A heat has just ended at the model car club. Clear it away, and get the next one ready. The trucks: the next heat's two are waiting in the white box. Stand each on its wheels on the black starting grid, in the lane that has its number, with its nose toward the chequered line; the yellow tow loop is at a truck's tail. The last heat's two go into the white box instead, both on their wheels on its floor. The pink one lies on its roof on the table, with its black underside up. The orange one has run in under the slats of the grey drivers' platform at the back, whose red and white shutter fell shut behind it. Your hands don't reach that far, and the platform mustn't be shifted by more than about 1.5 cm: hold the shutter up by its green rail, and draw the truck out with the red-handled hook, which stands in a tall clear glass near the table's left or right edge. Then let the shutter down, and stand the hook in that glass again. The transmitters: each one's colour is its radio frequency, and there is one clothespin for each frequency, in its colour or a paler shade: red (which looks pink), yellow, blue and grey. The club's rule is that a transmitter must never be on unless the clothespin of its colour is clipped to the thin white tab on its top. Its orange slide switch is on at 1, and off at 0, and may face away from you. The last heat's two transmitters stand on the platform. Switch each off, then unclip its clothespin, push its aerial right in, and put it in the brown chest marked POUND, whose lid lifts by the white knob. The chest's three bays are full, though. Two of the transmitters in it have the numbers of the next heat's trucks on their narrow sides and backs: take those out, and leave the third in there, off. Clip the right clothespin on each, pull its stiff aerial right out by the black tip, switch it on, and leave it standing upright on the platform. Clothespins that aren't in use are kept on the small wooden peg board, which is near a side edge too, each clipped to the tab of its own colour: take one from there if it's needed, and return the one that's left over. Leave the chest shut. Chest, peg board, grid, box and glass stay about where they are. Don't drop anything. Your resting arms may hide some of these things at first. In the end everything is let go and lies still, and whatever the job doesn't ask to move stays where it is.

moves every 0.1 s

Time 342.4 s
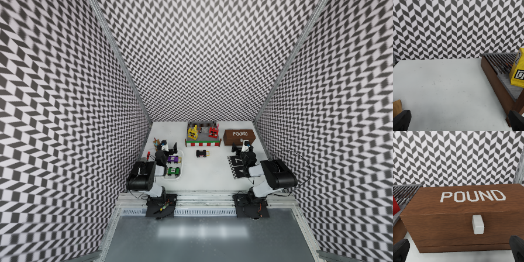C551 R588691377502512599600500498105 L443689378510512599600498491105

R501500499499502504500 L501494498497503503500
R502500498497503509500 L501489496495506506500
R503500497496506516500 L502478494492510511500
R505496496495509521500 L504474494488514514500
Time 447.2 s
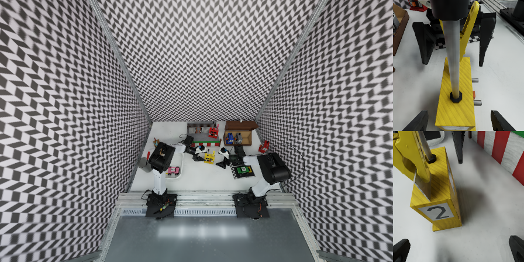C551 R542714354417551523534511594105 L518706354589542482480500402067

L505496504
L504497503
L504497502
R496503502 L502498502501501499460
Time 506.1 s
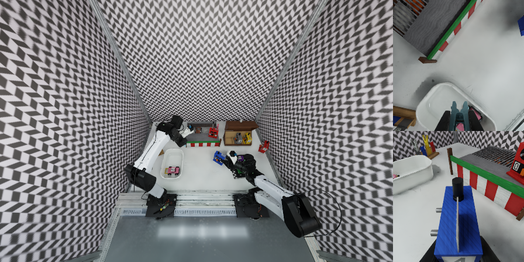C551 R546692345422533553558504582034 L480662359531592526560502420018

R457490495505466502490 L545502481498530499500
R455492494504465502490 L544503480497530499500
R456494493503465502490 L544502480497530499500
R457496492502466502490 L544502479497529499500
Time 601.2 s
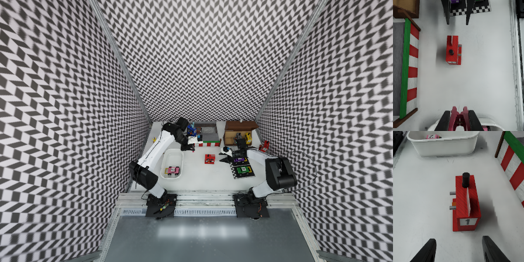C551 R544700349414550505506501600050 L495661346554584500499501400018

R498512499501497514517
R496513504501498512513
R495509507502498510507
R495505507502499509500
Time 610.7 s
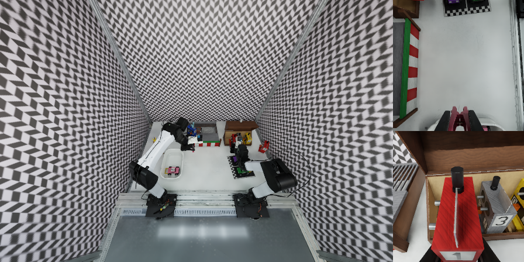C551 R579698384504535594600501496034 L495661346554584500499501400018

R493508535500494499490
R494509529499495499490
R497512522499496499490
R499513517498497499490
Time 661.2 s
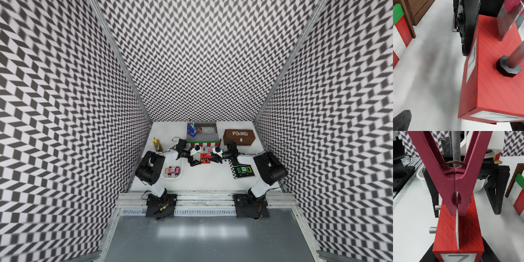C551 R521696348404527500500501600034 L507704352586551504512488402105

L503493520503498500500
L502493516503498500500
L504494511
L509495509
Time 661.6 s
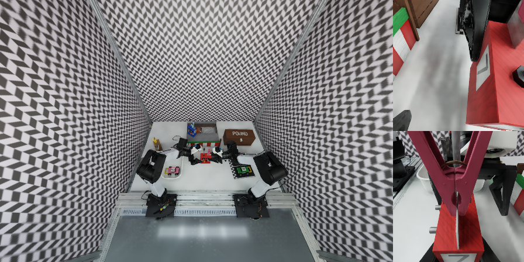C551 R521696348404527500500501600034 L508703354586551505512488401105

L513495510
L516494510502498500500
L515493511503498500500
L513493512503497500500
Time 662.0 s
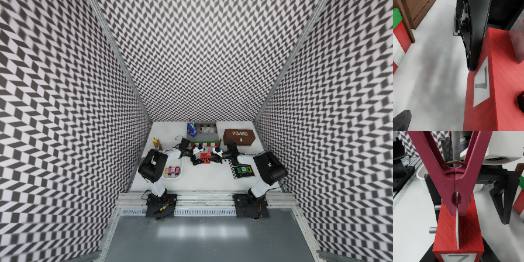C551 R521696348404527500500501600034 L512704353586551504512487402105

L512493512503497500500
L512493512503497500500
L512493512503498500500
L513492512504498499500
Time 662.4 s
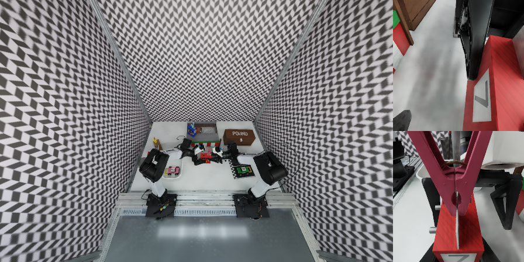C551 R522696348404527501501501600034 L514704354586552504512487402105

L511492512504498499500
L509491511504498499500
R498499499 L508491510504498499500
R498499499 L508490510504499499500
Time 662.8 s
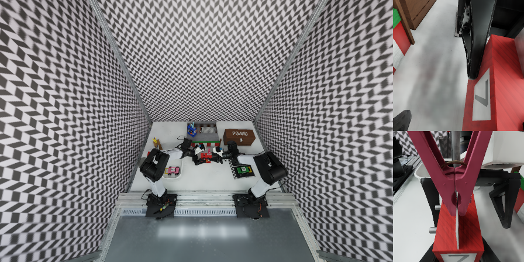C551 R522697349404527502502501600034 L515704354585552505513487402105

R498498498 L508490510504499498500
R498498498 L508490510504499498500
R498498498 L508490509504499498500
R497498497 L508490508504499498500
R497498497 L507490507504500498500
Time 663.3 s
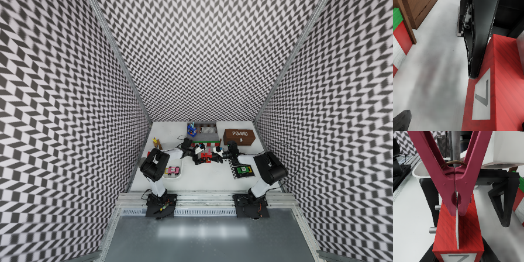C551 R523697349404528503503500600034 L515705355585553506514487402105

R496498496 L507490506504500497500
R496497496 L507489506503500497500
R496497495500497501490 L507489506503500497500
R496497495500497501490 L507489506503500497500
R496498495499497501490 L507489506503500497500
R496498495499497501490 L507489506503500497500
R496497495499497501490 L507489506503500497500
R496497495499497501490 L507489506503500497500
R496497495499497501490 L507489506503500497500
R496497495499497501490 L497490504504501496500
R496497495499497501490 L488492503504502496500
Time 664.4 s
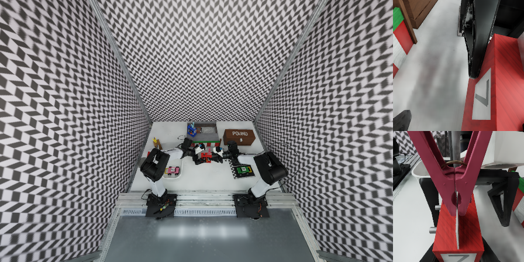C551 R523697349404528503503500600034 L515705355584553506515488402105

R496497495499497501490 L475490501505503496500
R496497495499497501490 L463488498504504495500
R499497498 L458483492504504497500
R503500500 L457479487503503500500
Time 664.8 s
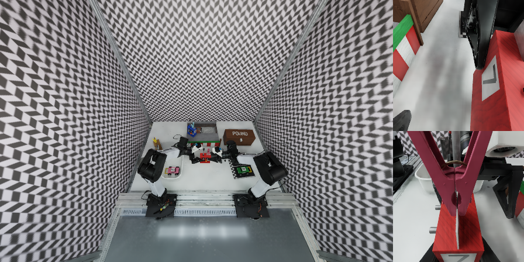C551 R521696348404527501500498600034 L508701356586550506512491401105

R503502499 L467471479503506505484
R503503499 L476468474503508509484
R503503500 L484471476502508510491
R503502501 L486475478502507511481
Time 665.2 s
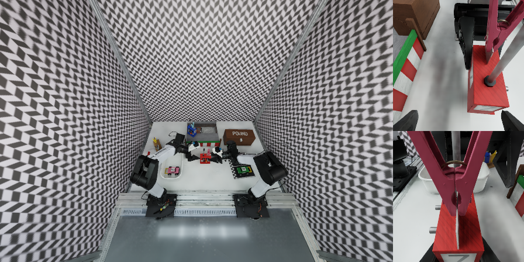C551 R521696347404527498499501600034 L503689354584553506507500400085

R502502502 L486486476499506511481
R501501503 L487492475498505511490
R501501503 L487493477498504510500
R501501503 L487492481499503509500
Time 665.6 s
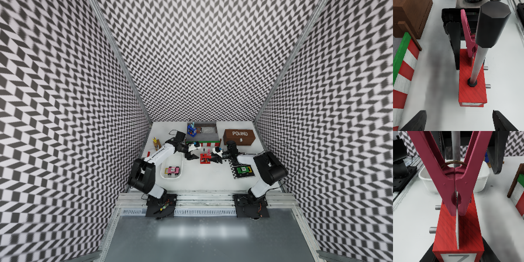C551 R521696347404527499499502600034 L503685350580560503503502400070

R501501502 L488492484499503507500
L488493485499503506500
L489494485499503506500
L489493485499503506500
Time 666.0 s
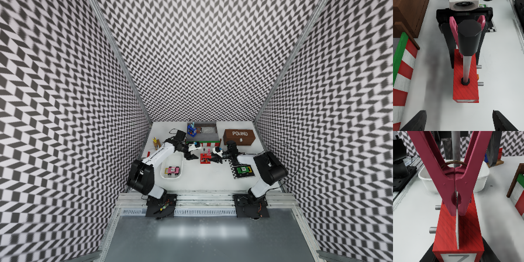C551 R521696347404527499499502600034 L502682348577563502500503400070

L490492486499503505500
L490494487499502504500
L490497488499501503500
L490500489498501503500
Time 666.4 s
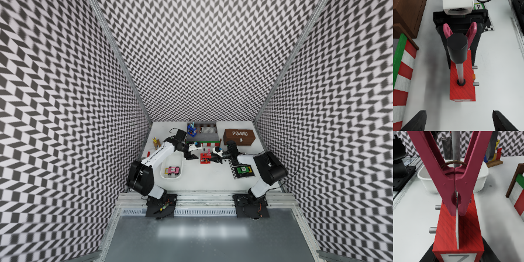C551 R522696348404527499500501600034 L502681348576565501499503400070

L490500490
L490500490
L491500491
L492499493
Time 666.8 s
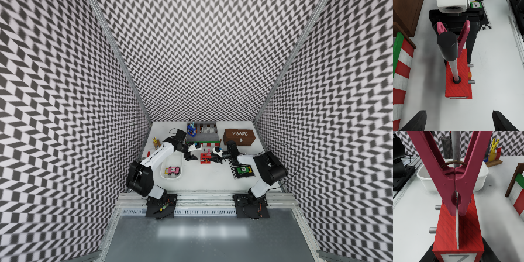C551 R522696348404527500500501600034 L501681346575566500498503400070

L494500495
L496501497
L497502499
L498501500
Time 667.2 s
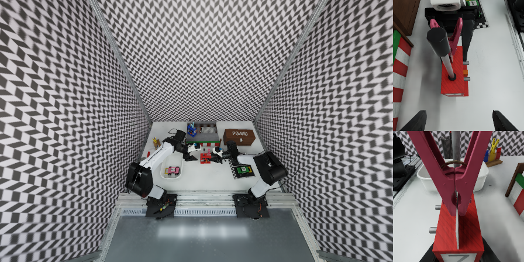C551 R522696348404527500500501600034 L500680345574567499497502400070

hold
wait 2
R500496503500505500490 L491499498501495499500
R501493506500509501490 L483498496503491500500
R503487511500516501490 L470497493505485500500
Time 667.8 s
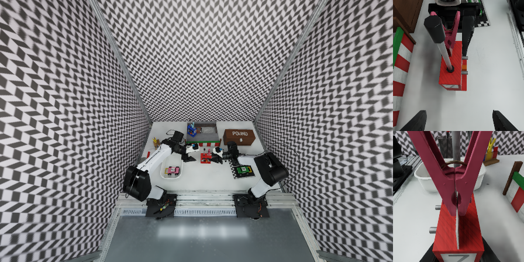C551 R522696348404528504505501600034 L496680343575567504502504400070

R503480517500521501490 L464495493506481500500
R501481517500518501490 L472498497504483500500
R501480518500520502490 L471499498504482501500
R502483519499522502490 L468500499503481501500
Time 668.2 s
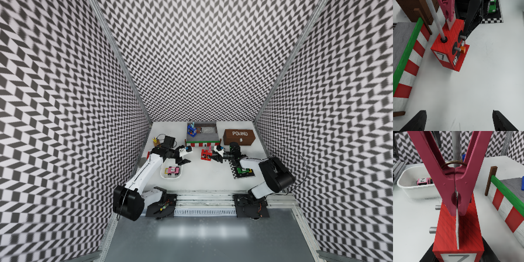C551 R524691352406527522522499597034 L486677340572565521519511402070

R502488515498519501490 L472502499502483501500
R502483518499520501490 L469499498503482501495
R503481521500523502490 L467500496502481501495
R503484517500519502490 L472504495500484500500
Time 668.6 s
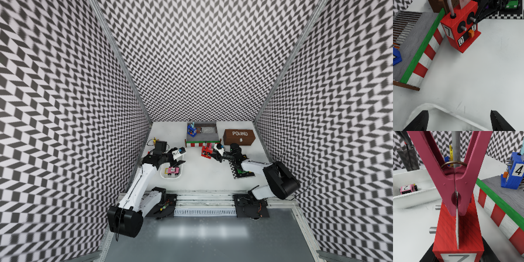C551 R524688355412528537539500592034 L475675338567563539536519409066

R504485518500521502490 L468503494501482500500
R505485521500523502490 L466503493501482500500
R504486517501520502490 L471505494499484500500
R506485518501522502490 L469502492501484500500
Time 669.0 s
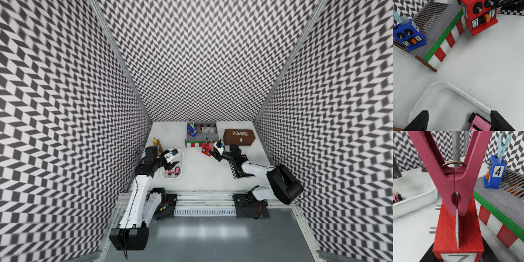C551 R525685358419528552554500584034 L464673336558560555553524419066

R508485520500525502490 L467502491501483500500
R507488517500521502490 L472505492499486500500
R508487519500523502490 L472502491501486499495
R509485522501525502490 L472501490502487499495
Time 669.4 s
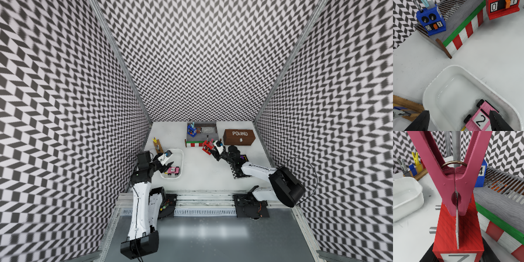C551 R526684361430530565568500573034 L453672334544559568568528432062

R507484519501522502490 L477501491502489498500
R508479521503523503490 L476500490503490498500
R508474524504525505490 L475499489504490498500
R506473523505522505490 L479499491504491498500
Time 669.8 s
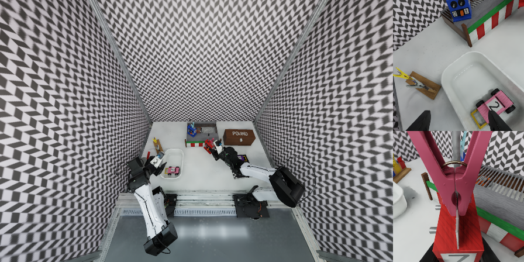C551 R528684364443532576580499560034 L440671331527557578581531450061

R506474523505524505490 L480496490505492498500
R507479524504526505490 L480494490506493498500
R506483521503522504490 L481493493506493498500
R508486522502524504490 L479490494507493499500
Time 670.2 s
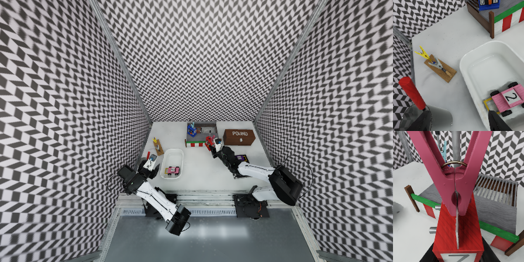C551 R529681367458530585589498545034 L430672327514554583588532464061

R510487522502526503490 L478487494509493500500
R507487520503523503490 L479488495508492499500
R507487522503524503490 L479488496508492500494
R510488525503527504490 L480488497509493500494
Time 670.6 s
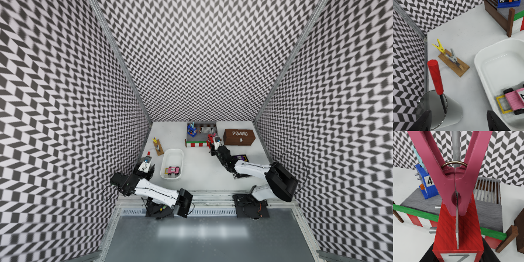C551 R531680372474530592596497528034 L422670325501550586591535478057

R509489536503528504490 L479489501509492500500
R509491544503527504490 L481492505508494499500
R509492537503522503490 L490493508506499499500
R509495538503516503490 L493498511505499498500
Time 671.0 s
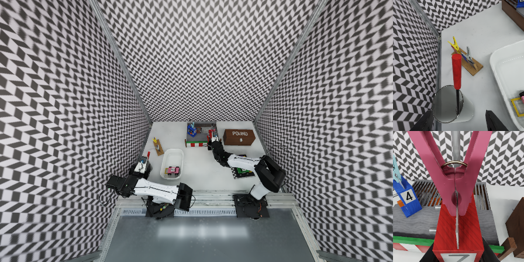C551 R530680382491529595600498510034 L416668325493546588592538487056

R510496541503512502490 L495501513504499497500
R506495538503508502490 L496503512504499497500
R503496541503506502490 L493504512502497497500
R499495540503503502490 L491505512501497497500
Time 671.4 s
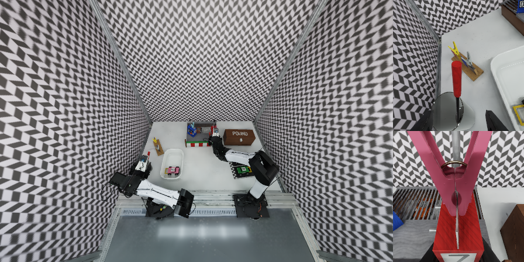C551 R534681393499529596600498502034 L416669328495543590592538487056

R495495538503502502490 L493505511500497498500
R494498533503501502490 L491503507500497498500
R496501528503501502490 L492502504500496498500
R496502526503501501490 L493502503500497498500
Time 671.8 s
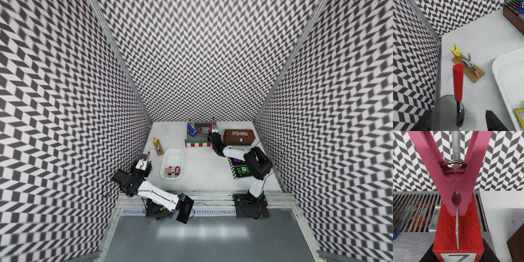C551 R533684402499530595600498502034 L416669330494543590592537488056

R496500522504501502490 L495502503
R496497519505501502490 L496503502
R496495516505502503490 L497503502
R496494515506502503490 L497503502
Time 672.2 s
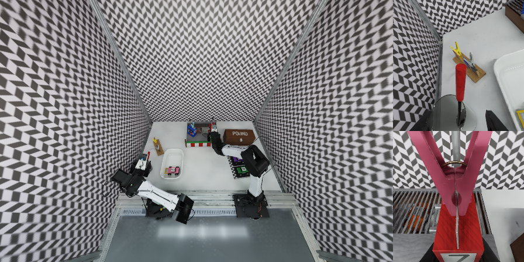C551 R533687405498531595600497503034 L415669330493543590592537489056

R497495515506502503490 L498502502
R498496515505502503490 L499501501
R498497515505502503490
R498494514505503503490
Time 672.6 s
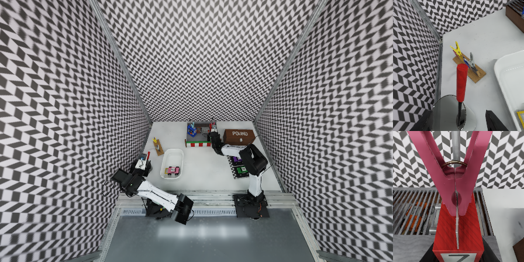C551 R533689406498532595600497503034 L415670330493543590593536490056

R497491512506503503490
R497489511506502503490
R497488510506502503490
R497489510506502503490
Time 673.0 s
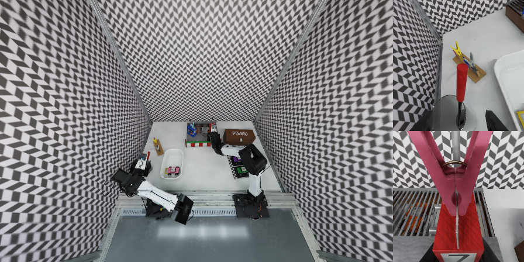C551 R533689407498531595600498503034 L415670330493543590593536490056

R498490510505503503490
R499491508504503502490
R501493505503503501490
R502496502502502501490
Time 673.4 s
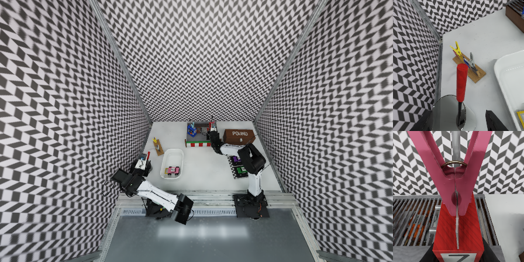C551 R532687409498527596600500502034 L415670330493543590593536490056

R502499501
R502502500
R501503499
R501502499
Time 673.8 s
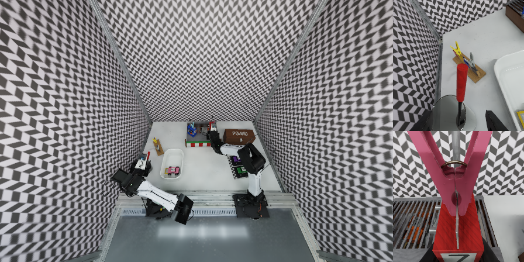C551 R532686409499526597600500501034 L415670330493543590593536490056

R501502499
R501502499
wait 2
R500502499
R500502499
R500507499 L500501502
R499512499 L500502503
R499520499 L500503506
R500527498498500499490 L498503509501499502500
R500527498 L496502511501498503500
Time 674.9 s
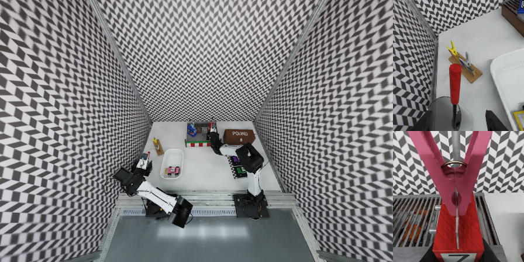C551 R532691410499527596600500501034 L416673332497545589593534487056

R500522498 L494500511501497504500
R500512498 L492498512502496504500
R500505498 L492498512502496504500
R500502498 L492499513502496504500
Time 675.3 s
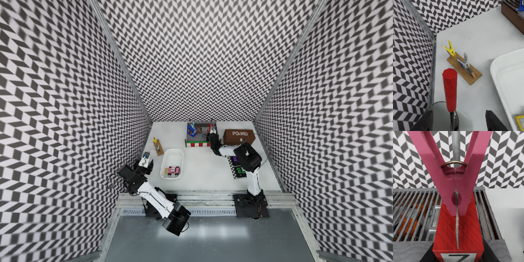C551 R532695410500527596600499501034 L417675335497546589593534486056

R501503498 L491498513503496505500
R501504498 L491498514503495504500
R501504498 L490498514503495504500
R500504498499500500531 L490496514503496504500
